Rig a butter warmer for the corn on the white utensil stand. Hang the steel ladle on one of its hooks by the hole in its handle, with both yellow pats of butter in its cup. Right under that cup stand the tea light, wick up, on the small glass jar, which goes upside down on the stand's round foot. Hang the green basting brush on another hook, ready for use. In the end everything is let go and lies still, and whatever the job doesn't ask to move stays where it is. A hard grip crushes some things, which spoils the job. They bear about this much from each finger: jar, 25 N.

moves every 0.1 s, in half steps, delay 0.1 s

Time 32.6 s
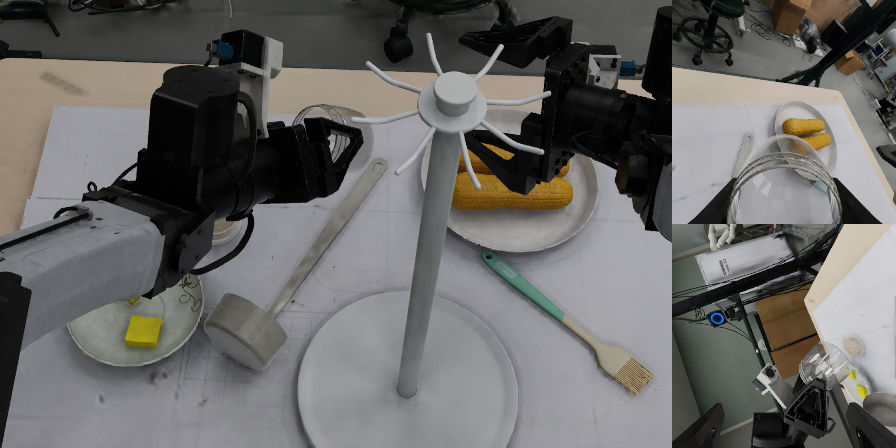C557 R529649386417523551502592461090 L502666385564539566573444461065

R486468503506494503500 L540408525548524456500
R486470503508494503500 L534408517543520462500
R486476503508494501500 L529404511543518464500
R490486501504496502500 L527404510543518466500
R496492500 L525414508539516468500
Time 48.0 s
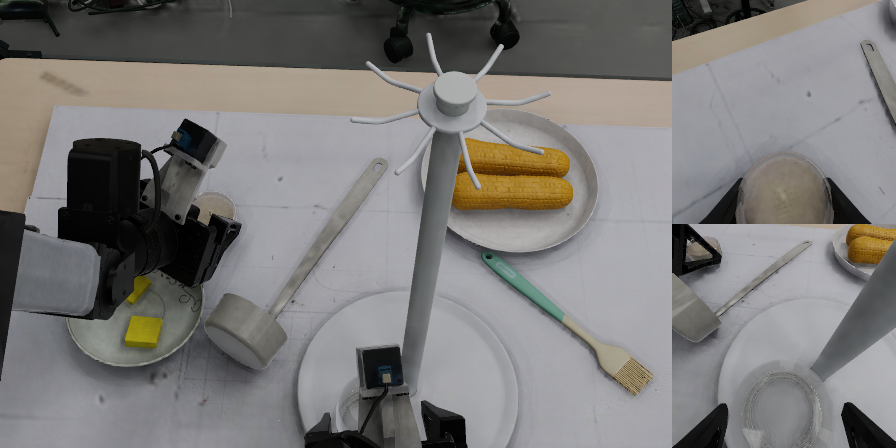C557 R510689325488558580599502513084 L470697383541564564584500446056

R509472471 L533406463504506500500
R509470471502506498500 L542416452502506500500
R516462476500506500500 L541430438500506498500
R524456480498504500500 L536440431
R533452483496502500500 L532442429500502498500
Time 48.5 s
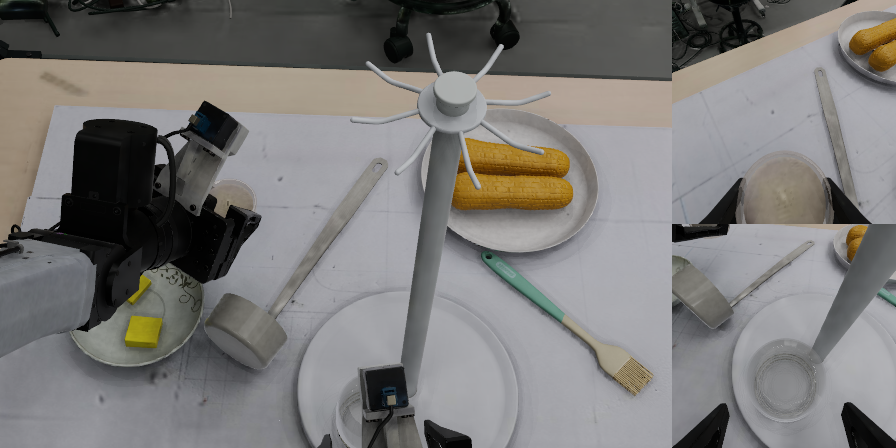C557 R511684320487559580599503514084 L478682373545563564581501442056

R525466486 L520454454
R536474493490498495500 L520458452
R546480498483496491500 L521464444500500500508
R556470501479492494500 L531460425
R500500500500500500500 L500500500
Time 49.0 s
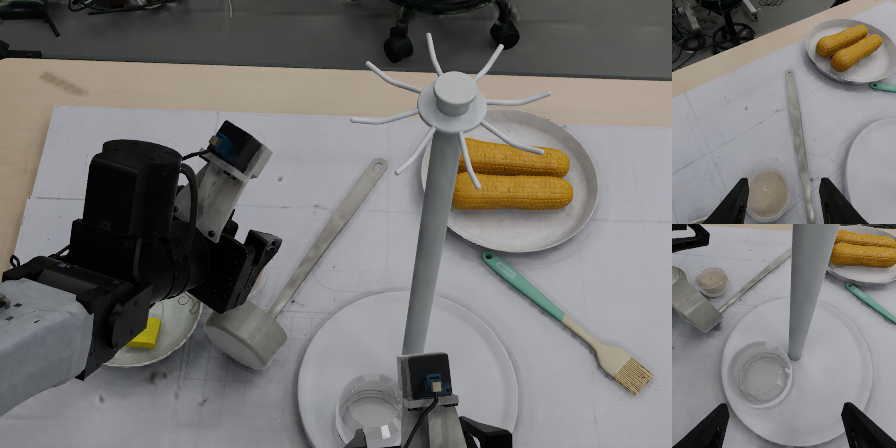C557 R519678320487562577599505512084 L485675362547562563579502439052

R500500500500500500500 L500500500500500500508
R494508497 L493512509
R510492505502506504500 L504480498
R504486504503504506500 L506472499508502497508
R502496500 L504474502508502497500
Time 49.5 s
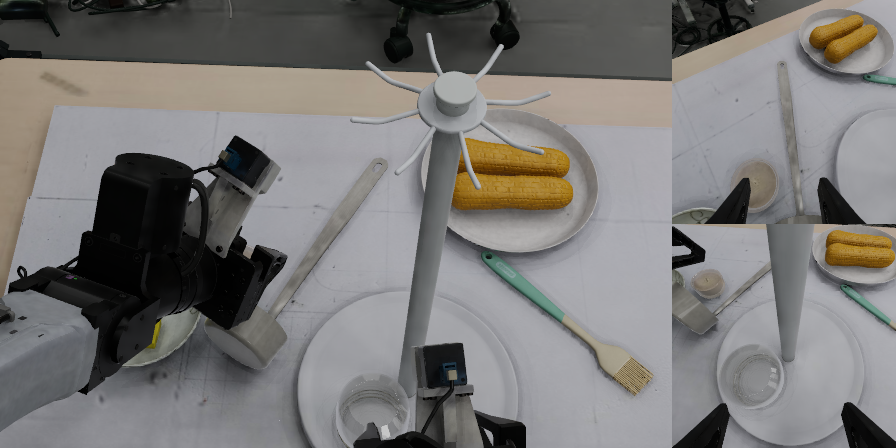C557 R519678320486562577599505513084 L484678362545564561580501440050

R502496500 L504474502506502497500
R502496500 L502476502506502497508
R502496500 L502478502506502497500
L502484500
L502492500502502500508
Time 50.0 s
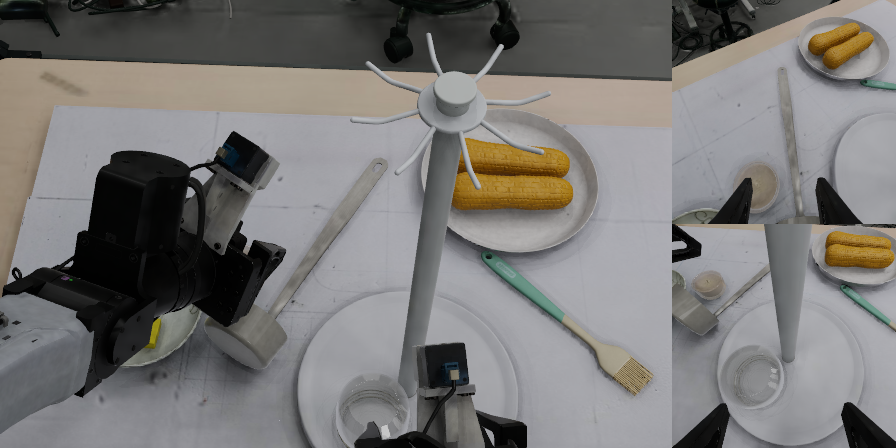C557 R519678320487562577599505513084 L484675362546562563580502440048

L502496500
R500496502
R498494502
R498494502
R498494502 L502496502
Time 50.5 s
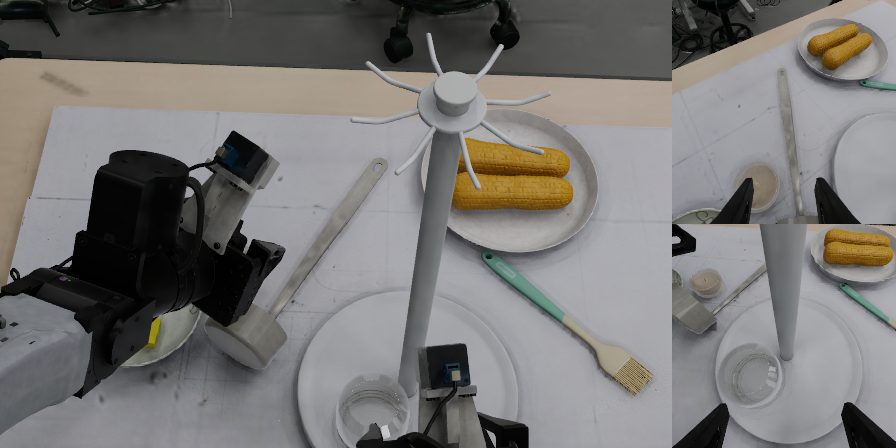C557 R520678320487563577599505512084 L484675362546563563580502439046

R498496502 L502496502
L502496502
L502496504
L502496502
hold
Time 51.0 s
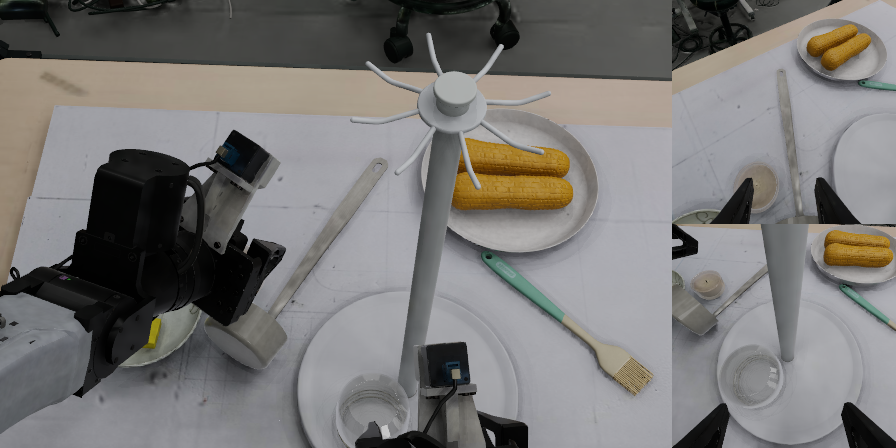C557 R519678320487562577599505512084 L485675362547562563579502439046

hold
hold
R527494512494496497495 L496508504490494503500
R556488521486494495495 L491514509482486506500
R568486522479488492500 L487520511477482508500
R552498523469470487495 L479540510465474513514
